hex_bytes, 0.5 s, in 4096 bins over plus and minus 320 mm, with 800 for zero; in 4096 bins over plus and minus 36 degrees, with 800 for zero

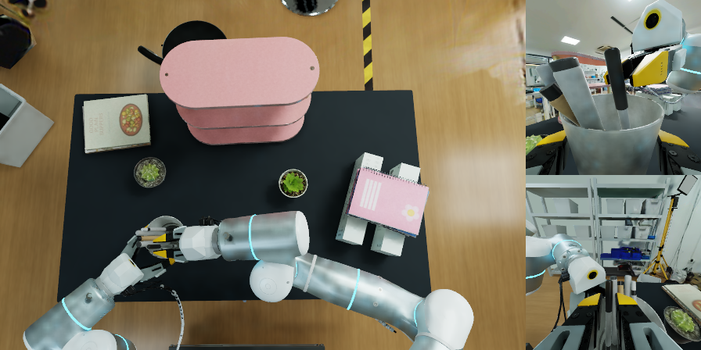R -275 961 -12, -95 30 -9, -9 0 100, 19. L -267 1039 13, 72 19 67, 68 0 -73, 109. Camera 1207, 0 98 18, 100 0 0

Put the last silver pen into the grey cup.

88F7F55F18098017F6384800800800800800800817
